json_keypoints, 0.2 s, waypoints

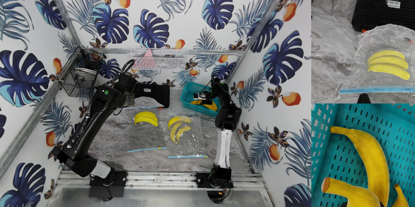R 548 -328 76, 26 27 -93, 97 -6 25, 30. L 316 203 349, 61 9 -78, 14 -99 -1, 0. Camera -122 48 878, 63 -1 -78, 1 -100 2
{"right": {"points": [516.7, -360.5, 186.9, 523.8, -326.4, 69.4, 572.1, -329.4, 82.0]}, "left": {"points": [242.1, 191.3, 442.6, 317.2, 192.6, 348.4, 314.4, 212.4, 348.6]}}

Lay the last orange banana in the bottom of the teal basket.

{"right": {"points": [520.8, -356.4, 165.0, 526.9, -323.3, 47.7, 570.4, -325.9, 57.7]}, "left": {"points": [242.3, 191.2, 442.7, 317.2, 192.6, 348.4, 314.4, 212.4, 348.6]}}
